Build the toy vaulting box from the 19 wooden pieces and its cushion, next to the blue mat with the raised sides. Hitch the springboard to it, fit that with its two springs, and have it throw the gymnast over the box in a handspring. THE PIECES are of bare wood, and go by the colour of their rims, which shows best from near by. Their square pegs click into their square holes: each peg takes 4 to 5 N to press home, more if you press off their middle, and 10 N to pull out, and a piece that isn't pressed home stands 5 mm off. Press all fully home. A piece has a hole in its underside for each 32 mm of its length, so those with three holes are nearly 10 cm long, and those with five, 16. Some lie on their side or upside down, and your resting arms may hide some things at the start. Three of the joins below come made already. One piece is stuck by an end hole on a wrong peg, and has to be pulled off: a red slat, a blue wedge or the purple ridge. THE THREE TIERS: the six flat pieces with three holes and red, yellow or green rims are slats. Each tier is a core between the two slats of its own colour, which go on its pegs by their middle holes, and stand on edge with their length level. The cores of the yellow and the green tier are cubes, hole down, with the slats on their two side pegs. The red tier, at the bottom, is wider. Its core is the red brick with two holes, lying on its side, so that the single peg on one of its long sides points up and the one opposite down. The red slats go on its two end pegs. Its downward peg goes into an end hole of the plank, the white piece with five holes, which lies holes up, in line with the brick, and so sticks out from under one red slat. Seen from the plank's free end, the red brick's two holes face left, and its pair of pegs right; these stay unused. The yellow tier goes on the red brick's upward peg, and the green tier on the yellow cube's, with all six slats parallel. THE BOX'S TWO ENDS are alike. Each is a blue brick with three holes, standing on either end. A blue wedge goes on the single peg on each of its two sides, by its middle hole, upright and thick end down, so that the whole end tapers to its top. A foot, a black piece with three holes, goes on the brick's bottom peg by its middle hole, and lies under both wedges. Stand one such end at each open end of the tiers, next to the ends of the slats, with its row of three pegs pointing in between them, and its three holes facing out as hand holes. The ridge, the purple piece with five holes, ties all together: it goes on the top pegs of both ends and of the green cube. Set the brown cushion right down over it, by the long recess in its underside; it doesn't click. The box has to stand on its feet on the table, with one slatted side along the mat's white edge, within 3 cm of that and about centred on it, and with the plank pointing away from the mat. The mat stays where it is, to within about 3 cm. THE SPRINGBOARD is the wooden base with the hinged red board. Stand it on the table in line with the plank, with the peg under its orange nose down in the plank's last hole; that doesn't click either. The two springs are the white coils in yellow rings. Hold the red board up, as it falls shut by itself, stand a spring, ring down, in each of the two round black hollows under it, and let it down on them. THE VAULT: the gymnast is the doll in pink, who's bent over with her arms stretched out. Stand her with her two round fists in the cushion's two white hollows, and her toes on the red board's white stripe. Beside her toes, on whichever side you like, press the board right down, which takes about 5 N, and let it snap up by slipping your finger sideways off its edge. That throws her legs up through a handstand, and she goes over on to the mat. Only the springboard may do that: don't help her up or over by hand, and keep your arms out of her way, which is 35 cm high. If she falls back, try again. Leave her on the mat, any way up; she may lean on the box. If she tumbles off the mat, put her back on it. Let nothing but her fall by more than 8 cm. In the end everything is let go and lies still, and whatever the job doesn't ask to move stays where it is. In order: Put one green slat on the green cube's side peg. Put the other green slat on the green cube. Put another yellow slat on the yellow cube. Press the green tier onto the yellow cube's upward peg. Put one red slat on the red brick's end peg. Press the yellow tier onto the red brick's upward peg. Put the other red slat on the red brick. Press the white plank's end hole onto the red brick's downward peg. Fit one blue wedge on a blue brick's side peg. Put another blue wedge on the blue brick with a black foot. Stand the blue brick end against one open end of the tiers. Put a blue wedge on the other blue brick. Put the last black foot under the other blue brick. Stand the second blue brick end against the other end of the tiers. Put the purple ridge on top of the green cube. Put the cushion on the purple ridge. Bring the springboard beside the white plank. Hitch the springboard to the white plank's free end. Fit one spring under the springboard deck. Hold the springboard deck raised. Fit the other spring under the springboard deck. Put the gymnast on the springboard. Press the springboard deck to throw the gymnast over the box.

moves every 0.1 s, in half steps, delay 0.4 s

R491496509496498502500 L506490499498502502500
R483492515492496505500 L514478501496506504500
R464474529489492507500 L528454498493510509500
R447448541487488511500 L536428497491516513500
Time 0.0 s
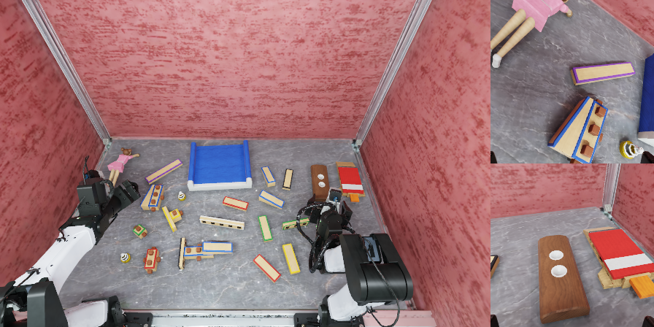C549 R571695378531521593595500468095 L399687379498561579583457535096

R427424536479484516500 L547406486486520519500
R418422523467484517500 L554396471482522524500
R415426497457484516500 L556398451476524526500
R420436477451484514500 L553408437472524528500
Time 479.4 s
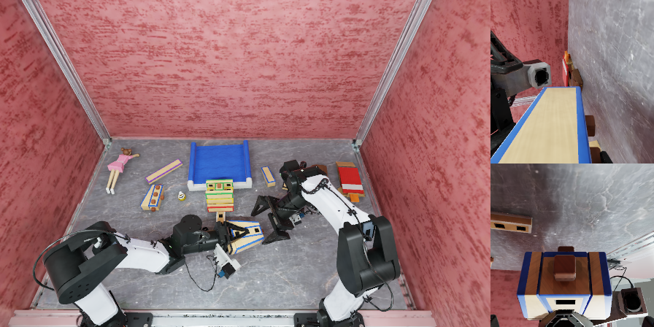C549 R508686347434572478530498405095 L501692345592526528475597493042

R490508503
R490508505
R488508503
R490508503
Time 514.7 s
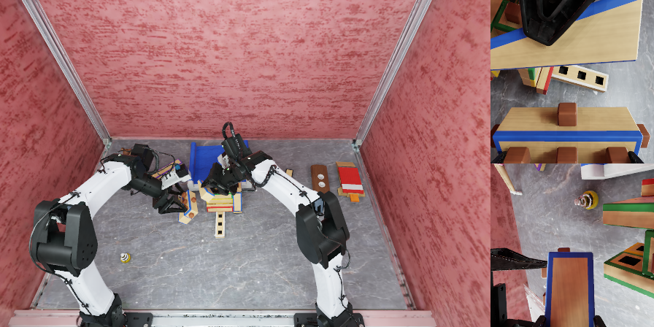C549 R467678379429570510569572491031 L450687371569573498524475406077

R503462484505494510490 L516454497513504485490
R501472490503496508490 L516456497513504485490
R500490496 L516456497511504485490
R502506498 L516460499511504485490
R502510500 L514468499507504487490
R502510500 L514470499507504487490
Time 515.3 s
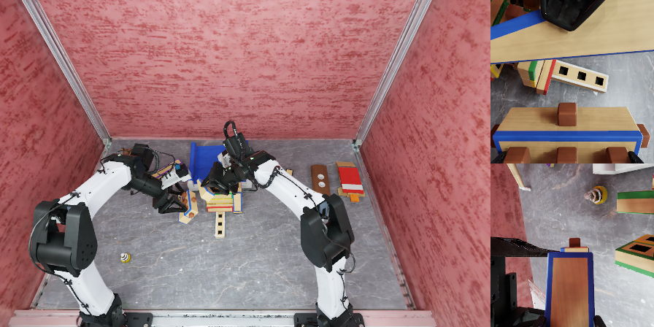C549 R467673377426566510566575494031 L450687371569572498524475406077

R502506500 L512472499507504489490
R502506502 L512472499507504489490
R502508502 L512472499507504489490
R502506502 L512472499507504489490
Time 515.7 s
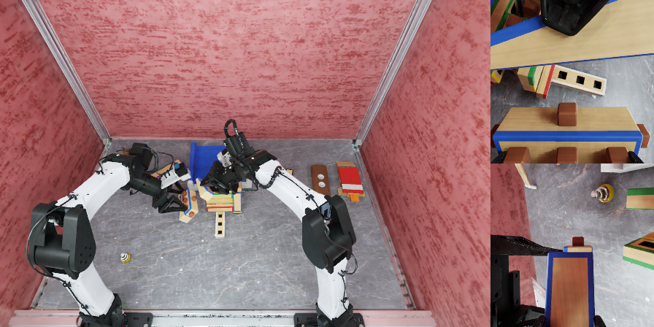C549 R467672377425566510566575494031 L451685371570571499523476406077

R502506502 L512472499507504489490
R502508502 L510474499507504491490
R502508502 L508478501507504493490
R502508502 L506484501506502496490
R502508502 L504490504
R502506502 L502492504
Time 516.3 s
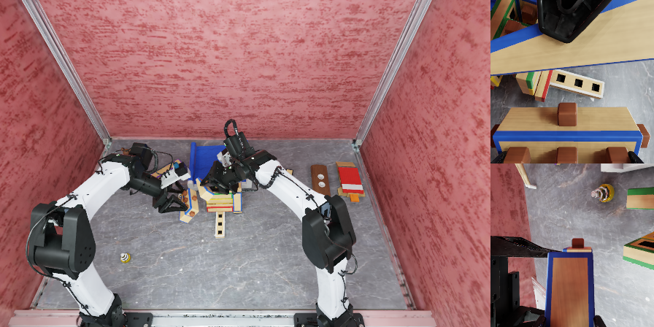C549 R467672377425566510566575494031 L452684371572569499522476405077

R500508500 L502492504
R500506500 L502492504
R498510498 L502492504
R496512498 L502492504
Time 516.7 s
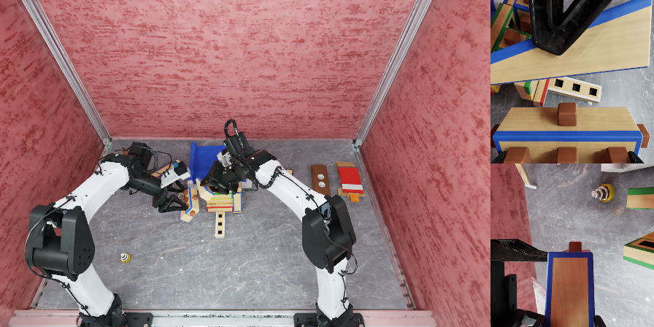C549 R467672377425566510565575494031 L452683371573568499521476405077

R492516499 L502492504
R490516499 L500494504
R490516497500498500490 L500496504
R490516497 L500496504
R492516499 L500496504
R494512501 L500498504
R496512500 L500498504
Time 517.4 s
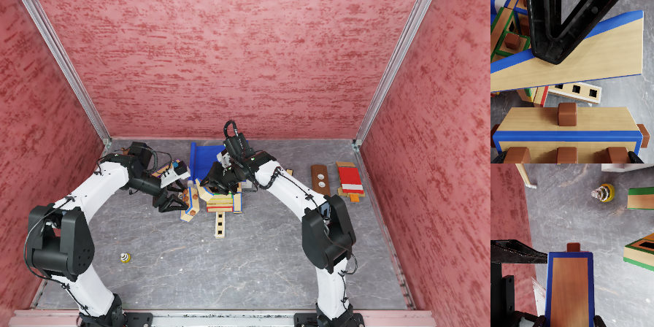C549 R466673376425565510565576495031 L452682371573568500521477405077

R496514500
R496514500
R496514500
R496514498
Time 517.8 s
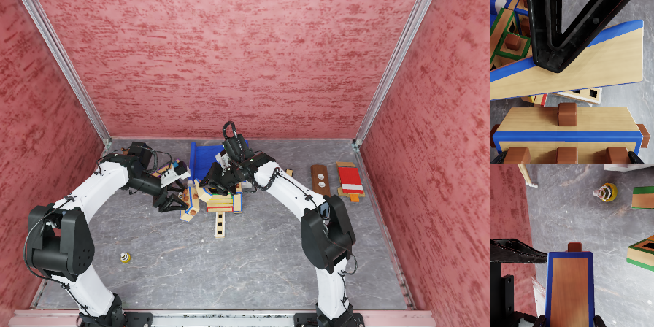C549 R466673376425565510565576496031 L452682371573568500521477405077

R496514500
R496514498
R496514498
R496514500
R498514498
R496514498
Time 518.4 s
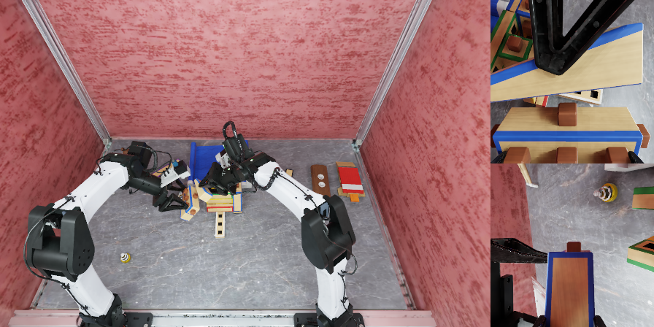C549 R466673376424565509565576496031 L452681371573568500521478405077

R496514498
R498514500
R498514500
R496514498
R496514500
R498514500
R498514500
R498514500
R498514498
R496514500
R498514500
R498514500
R496514500
R496514500
R498514500
R498514500
R496514500
R496514500
R496514500
R498514498
R498514500
R498512500
R498512500
R498512500
R498512500
R498512500
R498512500
R496512500
R496512498
R496514498496502500490
R496514500
R498512500
R498508500
R498508500
R498508500
R498506502
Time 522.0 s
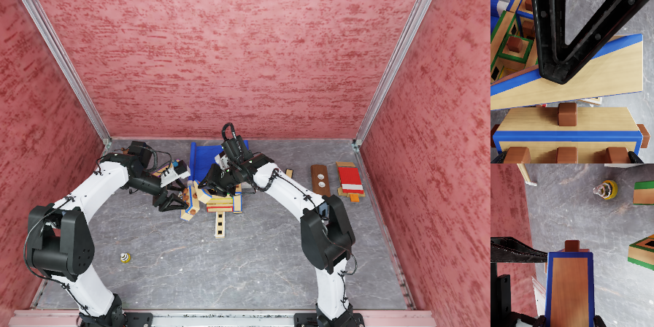C549 R465674376424565509565576495031 L452681371573568500521478405077

R498506502
R500506502
R500506502
R500506502
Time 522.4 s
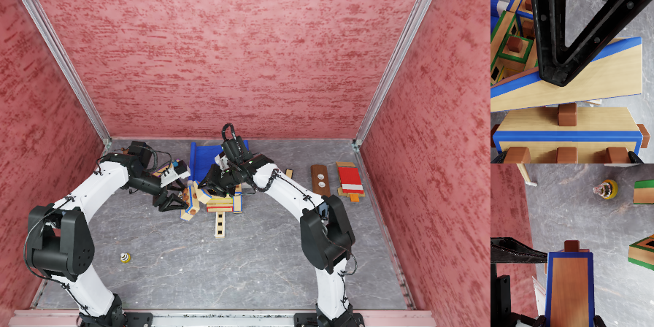C549 R465675376424565509564576495031 L452681371573568500521478405077

R500506502
R500506502
R500506502
R500506502
R500506502
R500506502
R500504502
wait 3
R498506500
R496508500
R492512499 L500498500
R490516495498498498490 L502496500502500498490
R489526485496498496490 L508486503505502494490
R490532479492496495490 L516474505509504487490
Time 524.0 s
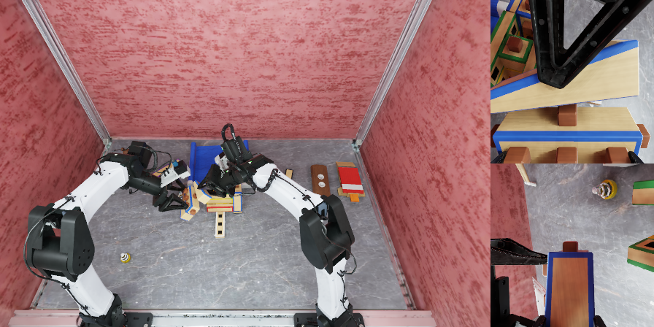C549 R465675376424565509564576494031 L452681371573568500521478405077

R485522471492494497490 L517476509509504489490
R481512464492492499490 L517476511511504489490
R476506456492490501490 L517476513513504489490
R471498448490488503490 L515478517513504489490
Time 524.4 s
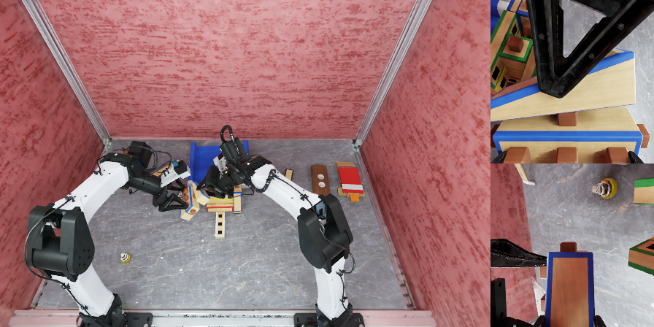C549 R464677375424565508564576494031 L452682371573568500521478405077

R465492441490484505490 L516478519515504491490
R460484433491482507490 L516478523517504490490
R466492429488482503490 L513474529519502490490
R471500424484480501490 L509472537523500490490
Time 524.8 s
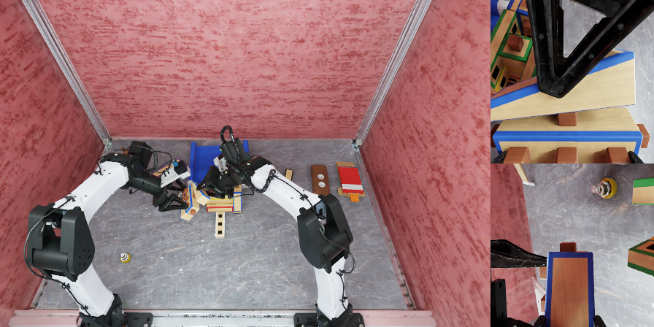C549 R464677375424565509564576493031 L452682371573568500521478405077

R473500424484480501490 L509472539523500490490
R473500422484480501490 L509472539525500490490
R464482437493480507490 L518476525519504488490
R458466449501482512490 L527478510511506487490
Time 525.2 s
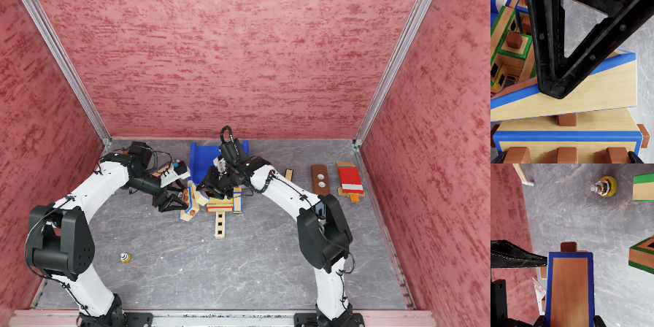C549 R463677375424565508564576492031 L452682371573569500521477405077

R458464449501482514490 L525480512511506487490
R456462450501480514490 L525480512513506487490
R459474441502484504490 L522476518515504489490
R464484435506486496490 L518474525519504488490
R467488439509490489490 L520472522519504488490
R471490442511492487490 L522468520517504485490
R475492444511492485490 L526464518517506485490
R477496446511494485490 L527462516517506483490
R483516447503492484490 L533452513518508478490
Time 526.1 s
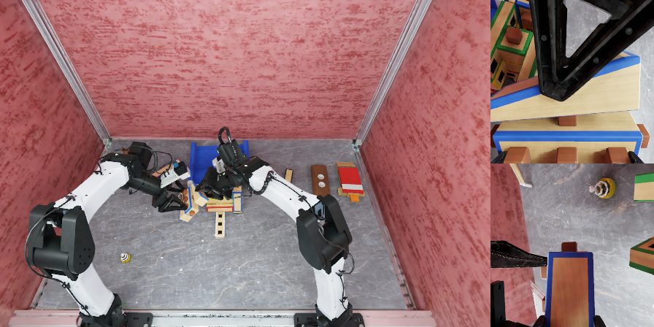C549 R462678375427567512567574494031 L451683371572570500522477405077

R486534449497492484490 L537442511520510474490
R488536449493490489490 L539442511520510472490
R487544439485484491490 L545428512523512468490
R486552431481480494490 L551418514525512464490
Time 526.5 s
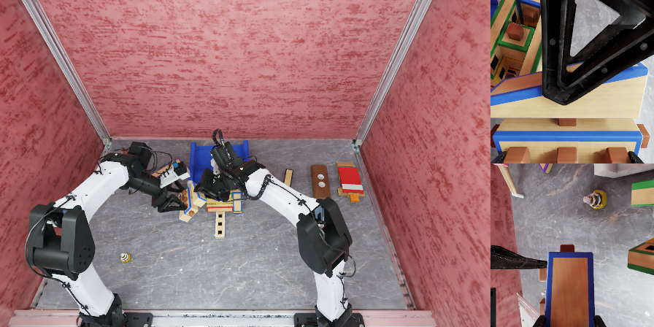C549 R462678375433572521573569496031 L451683371571570500522477405077

R486558425477476494490 L556410515529514459490
R485562421475474494490 L558404515530514457490
R481558421473478484490 L558404515530514457490
R479556423470482474490 L558406515528514457490
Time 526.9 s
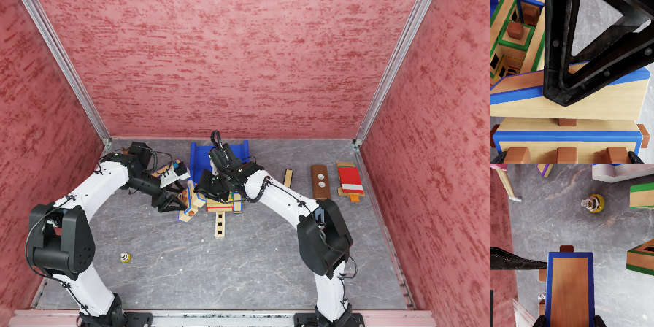C549 R461678375434572522573568497031 L451684371571571500522477405077

R483558419472488480490 L558406515528514457490
R485564417477494488490 L556406515528514457490
R485564417479492494490 L558406515528514457490
R483562419485482487490 L558406515528514457490
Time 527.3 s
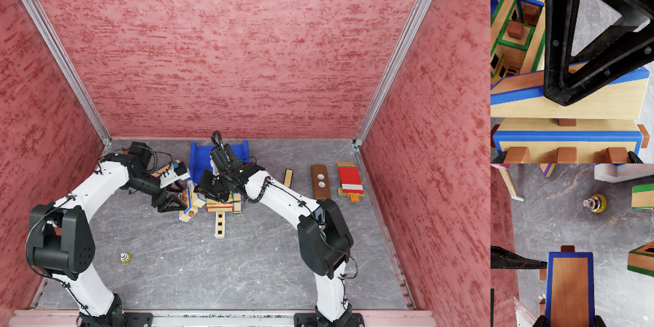C549 R462678375434572521573568496031 L451684371571571500522477405077

R481560421488472479490 L556404517530514457490
R481560421482472481490 L556404517530514457490
R483560423475476484490 L558404517530514457490
R483560423471478486490 L556404517530514457490
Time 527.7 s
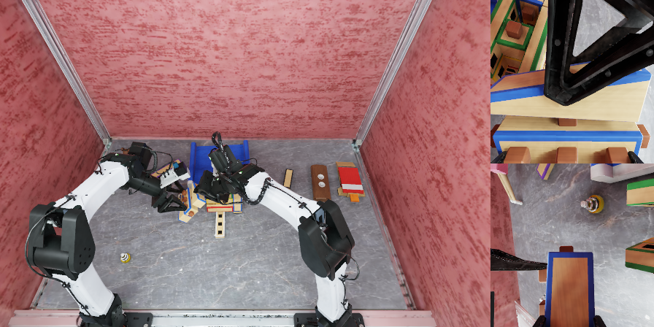C549 R462678374434571524572569495031 L451684371571571499522477405077

R483560421471478486490 L556404517530514457490
R481560421473478486490 L556406517530514457490
R481560421473478486490 L556406517530514457490
R483560423473478486490 L556406517530514457490
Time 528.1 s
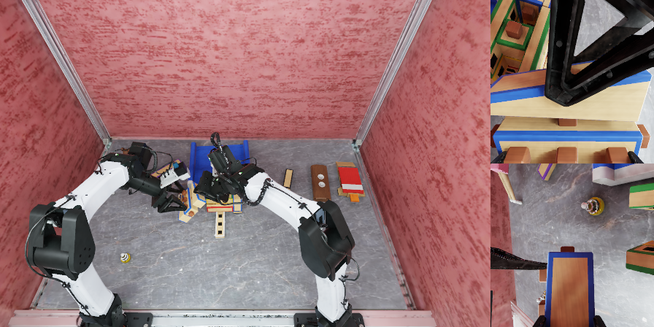C549 R462678374435572525573568498031 L451684371571571499522477405077

R483560423473478486490 L556406517530514457490
R481560423473478488490 L556404517530514457490
R483560421473478488490 L556406517530514457490
R486552433471480492490 L552414516527512462490
R489544443472480496490 L547422514525512466490
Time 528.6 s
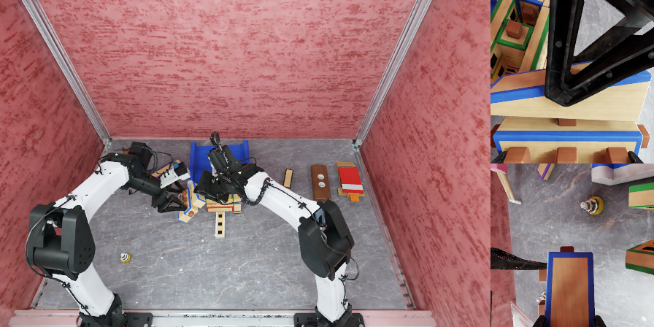C549 R462678374435572524574568497031 L451684371571571499522477405077

R492538451472480500490 L543430514521510468490
R495528460472480504490 L539438513520508472490
R497522468474482506490 L533446511516508475490
R498514478477482508490 L527456510514506479490
R498510478481484508490 L527458508512506479490
R498508480482486506490 L525460508512504481490
R498506482484488505490 L523462506511504483490
